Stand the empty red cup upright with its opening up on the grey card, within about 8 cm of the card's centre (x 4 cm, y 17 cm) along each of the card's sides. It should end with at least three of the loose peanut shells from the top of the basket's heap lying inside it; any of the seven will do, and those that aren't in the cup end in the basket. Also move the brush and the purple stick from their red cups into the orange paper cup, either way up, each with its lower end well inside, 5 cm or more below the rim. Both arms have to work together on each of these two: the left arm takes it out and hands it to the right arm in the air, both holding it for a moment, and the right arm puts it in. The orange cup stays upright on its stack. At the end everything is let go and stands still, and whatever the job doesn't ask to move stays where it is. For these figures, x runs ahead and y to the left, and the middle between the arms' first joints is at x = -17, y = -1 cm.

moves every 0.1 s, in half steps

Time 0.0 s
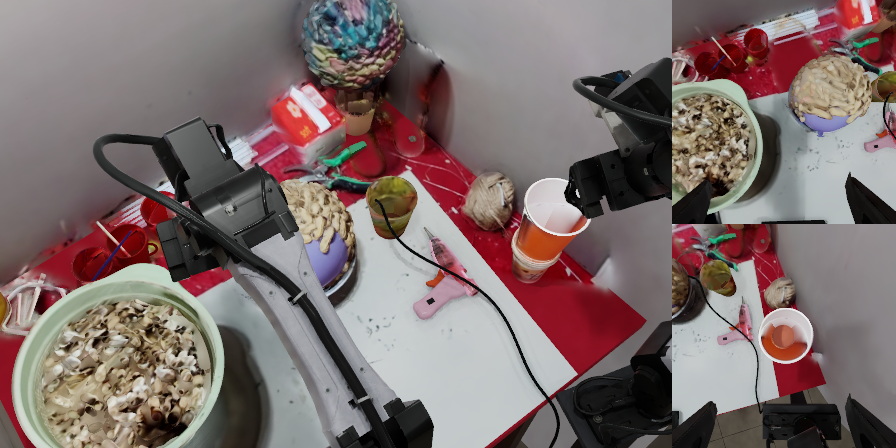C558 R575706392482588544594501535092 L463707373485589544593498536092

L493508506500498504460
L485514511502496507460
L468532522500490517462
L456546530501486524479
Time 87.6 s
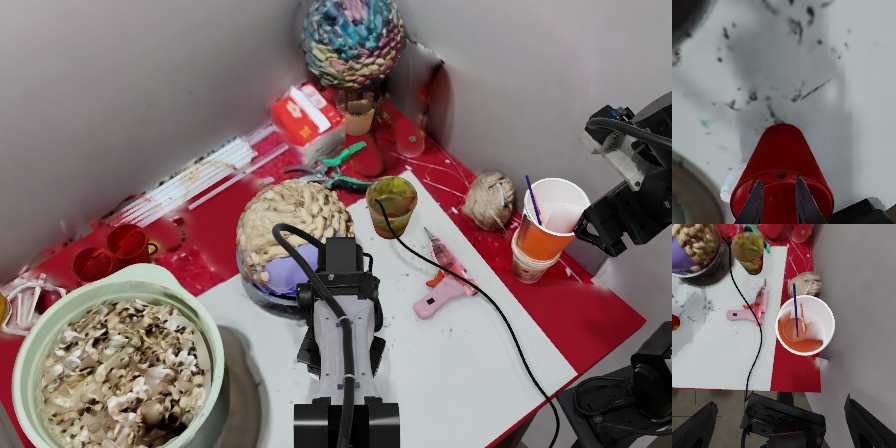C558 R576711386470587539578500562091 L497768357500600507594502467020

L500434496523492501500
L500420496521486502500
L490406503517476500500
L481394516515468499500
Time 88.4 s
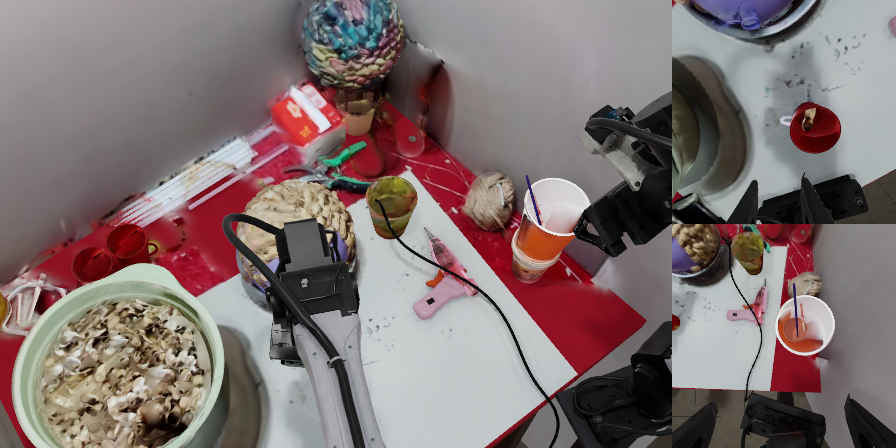C558 R576711386470587539578500562091 L486747355494598517600506498028

L412480505499470502500
L412486505500474500500
L410490506500476500500
L411492508502476501500
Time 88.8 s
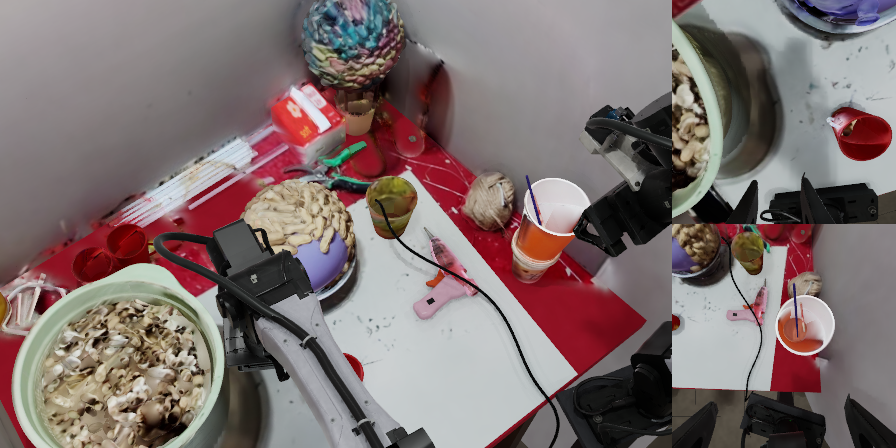C558 R576711386470587539578500562091 L472747353491599512598507517028

L410498510502476501500
L412502511504476500500
L419504509504478500500
L443500508504486500500
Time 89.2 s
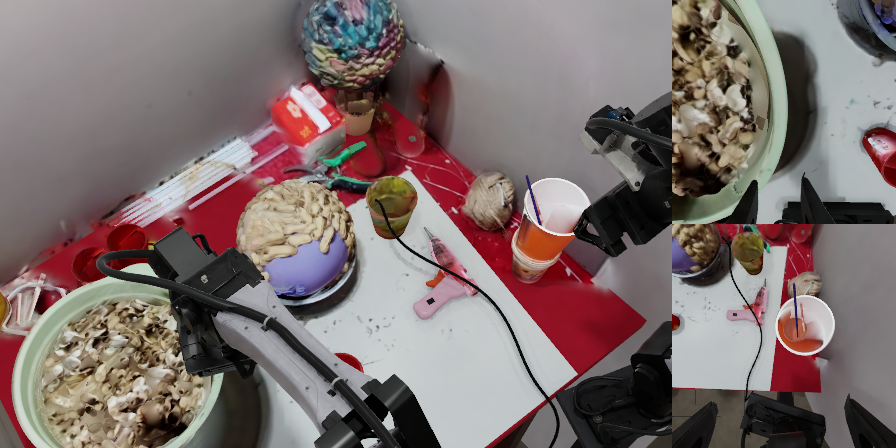C558 R576711386470587539578500562091 L459750353489599510595508531028

L451496511504488500500
L453494512504488500500
L451496511504488500500
L458496509504490500500
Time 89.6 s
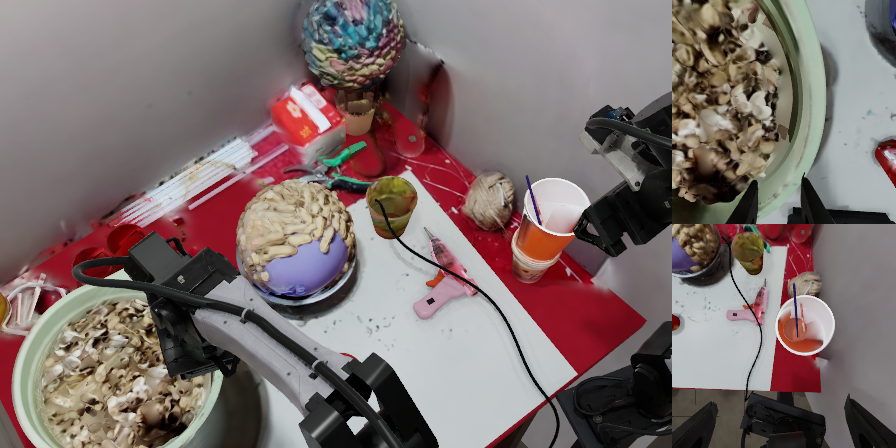C558 R576711386470587539578500562091 L453752353489599509593507537028

L461494511504490501500
L466492510506492502500
L469492509506492502500
L467492507504492501500
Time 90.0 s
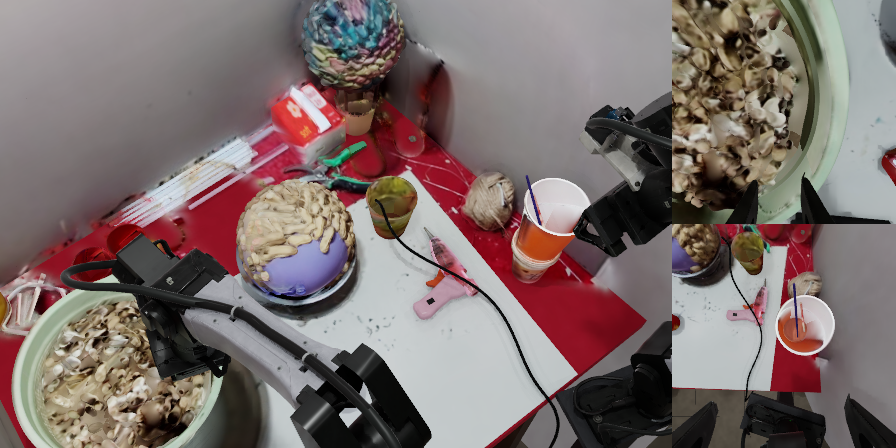C558 R576711386470587539578500562091 L450752353488599509592508539028

L467494508504492500500
L466494510504490501500
L473490509504492501500
L479488509504494501500
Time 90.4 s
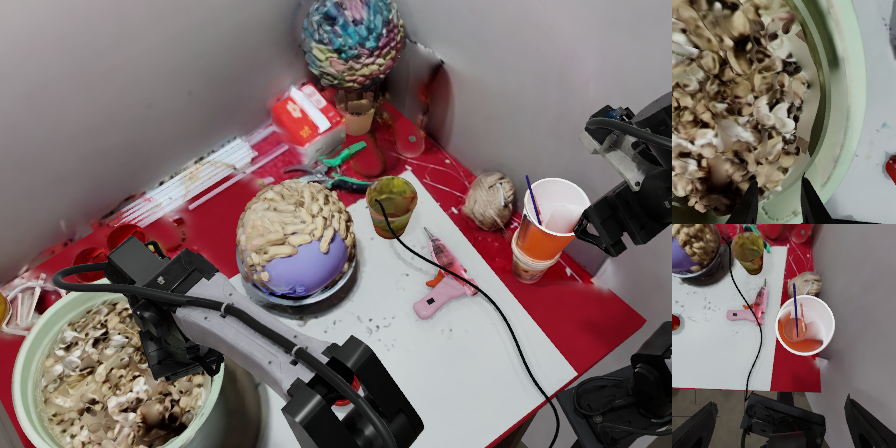C558 R576711386470587539578500562091 L448753353488599508591507541028

L480488507504496501500
L482488508504496501500
L482488508504496500500
L482488508504494501500
L487492506
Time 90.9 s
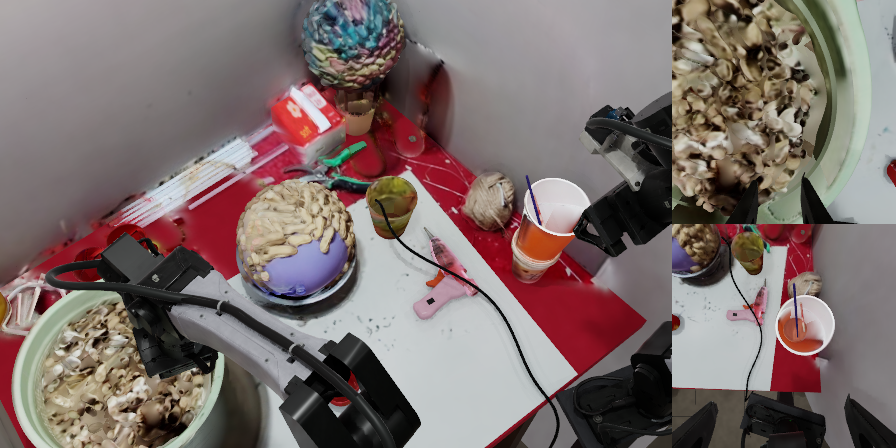C558 R576711386470587539578500562091 L446752354487599509590508542028

L495496502
hold
hold
hold
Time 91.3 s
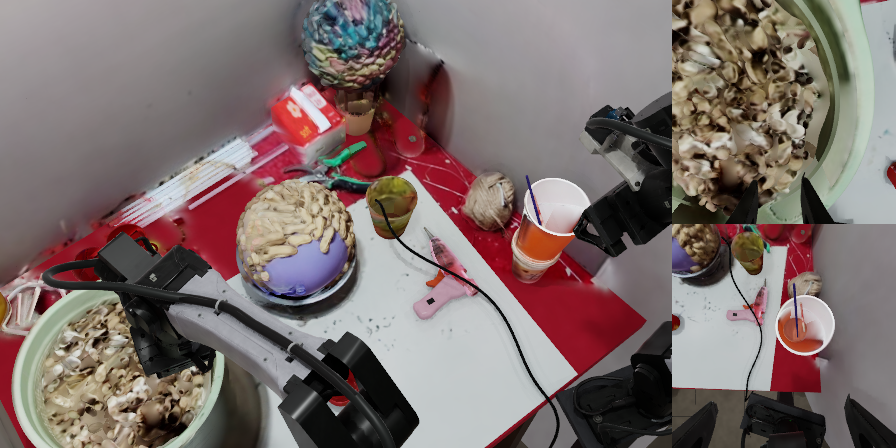C558 R576711386470587539578500562091 L445752354487599509590508543028

hold
L503512499498500495500
L505524498495502490500
L505534498492502486500
L506534496491502486500
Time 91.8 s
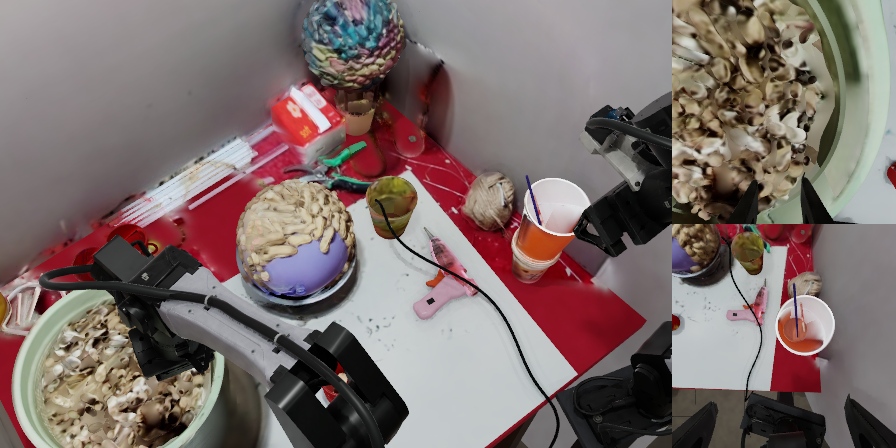C558 R576711386470587539578500562091 L445755354491599506590505544028

L506532496492502488500
L506524496493502491500
L505520498495502492500
L505518498495504492500
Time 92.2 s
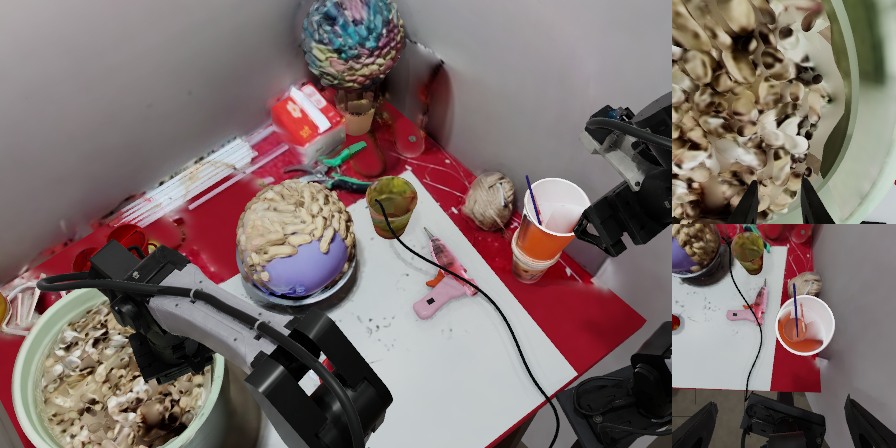C558 R576711386470587539578500562091 L446759354497600502590502544028

L504518500496504494500
L504512500498504495500
L504512500
L504514500498504495500
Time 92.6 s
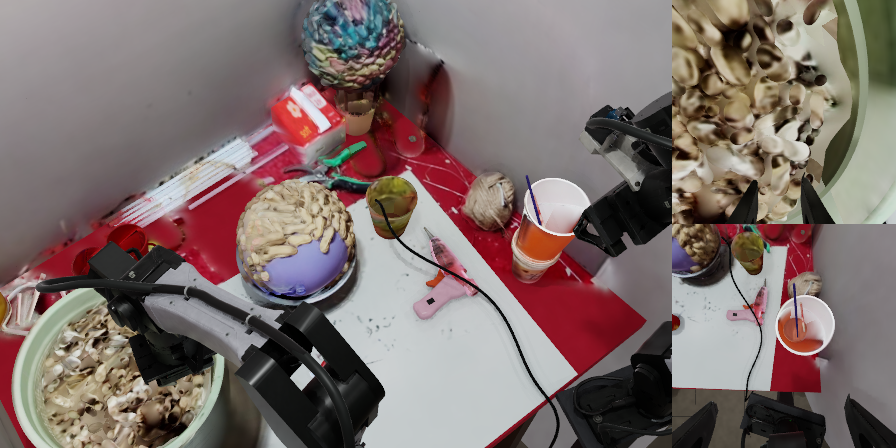C558 R576711386470587539578500562091 L446761353499600500590501544028

L504512500
L503508499
L502504501
hold
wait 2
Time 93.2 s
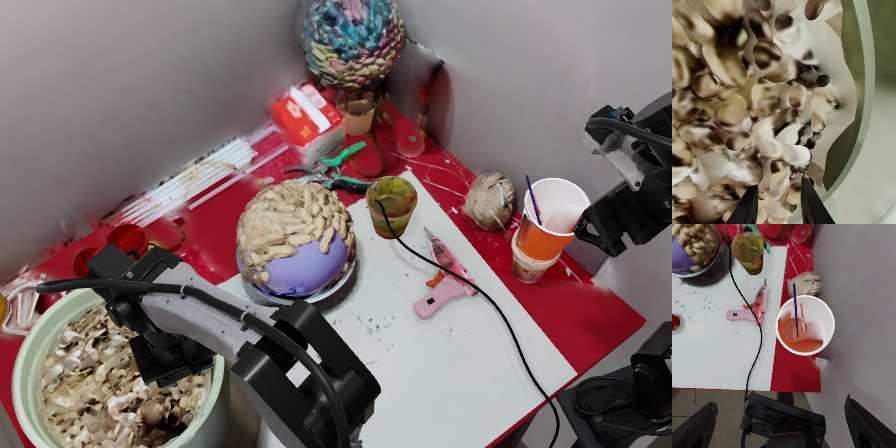C558 R576711386470587539578500562091 L446762353500600499590500544028

L502502501500504500495
L502502501500502500495
L502502501500502500494
L502502501500500500494
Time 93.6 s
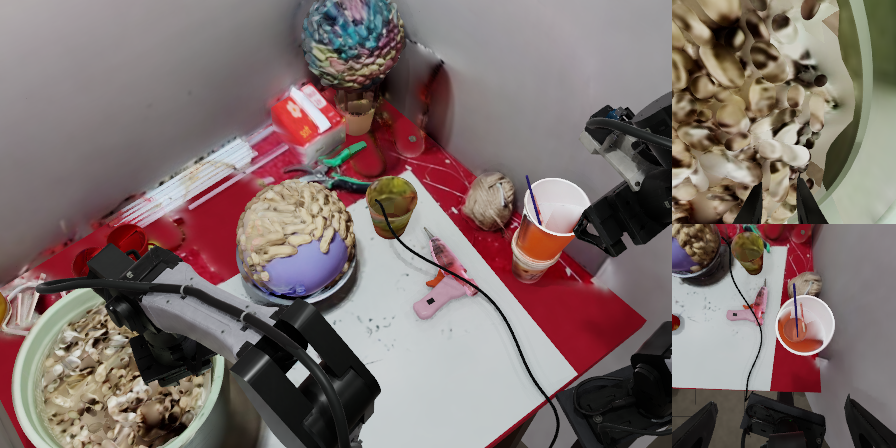C558 R576711386470587539578500562091 L446762353500600499590500543020

L502502501500500500494
L503502499500500500494
L503502499500500500494
L503502499498500499494
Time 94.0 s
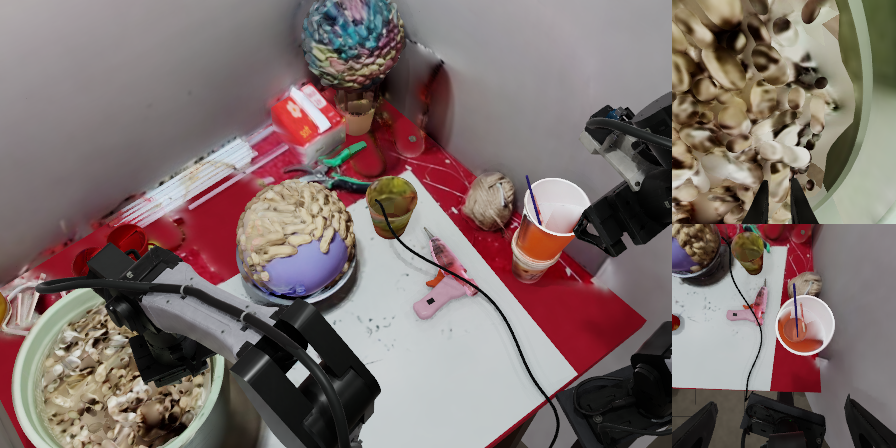C558 R576711386470587539578500562091 L446762354500600500590500543014

L503502499498500499495
L503502499498500499495
L503502497498500499495
L503502497498500499507
